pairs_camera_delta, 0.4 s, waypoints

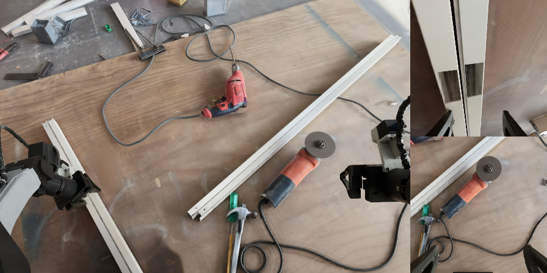R 339 85 562, -1 1 100, 100 -2 1, 93. L -353 182 825, 32 39 86, 74 -67 3, 55. Camera 865, -2 -49 -87

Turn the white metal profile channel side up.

L: position x=-6 y=+5 z=+11 rotation rx=-0.2 ry=-1.6 rz=+1.5 grip=+28
